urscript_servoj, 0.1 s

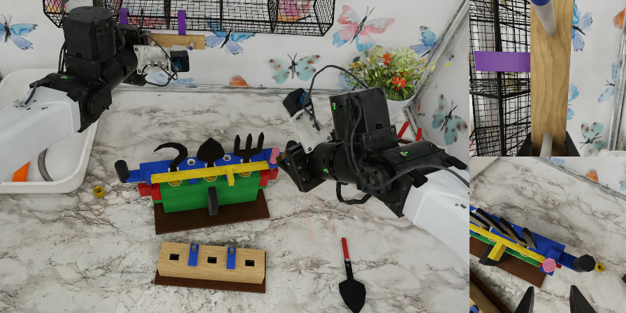R joints 20 84 67 -30 -9 -10, 370 -143 199, 59 39 -71, 55 -84 0, 35. L joints -17 117 98 5 0 84, 592 126 270, 93 -28 -25, -26 -1 -97, 26. Camera 1 -4 698, 59 -7 -80, -3 -100 6
servoj([0.3454, 1.4678, 1.1744, -0.5299, -0.1648, -0.1795]) # right
rq_move(162) # right
servoj([-0.2990, 2.0469, 1.7054, 0.0892, 0.0040, 1.4747]) # left
rq_move(185) # left

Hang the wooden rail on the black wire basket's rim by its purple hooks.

rq_move(160) # right
servoj([-0.2988, 2.0407, 1.6236, 0.1967, 0.0011, 1.4850]) # left
rq_move(255) # left
